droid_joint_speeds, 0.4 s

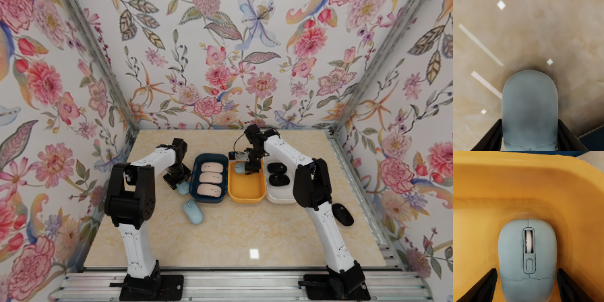R joints 26 147 132 -63 -11 -62, 477 -43 32, 10 25 -96, 99 -3 10, 64. L joints -7 117 82 -52 -4 -53, 388 271 29, 7 7 -100, 73 -68 0, 55. Camera -53 62 793, 64 -1 -77, 0 -100 0

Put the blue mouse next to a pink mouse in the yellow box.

[-0.01, -0.09, 0.16, -0.19, 0.00, 0.00, 0.30, 0.05, -0.15, 0.16, -0.23, 0.00, 0.01, 0.84]
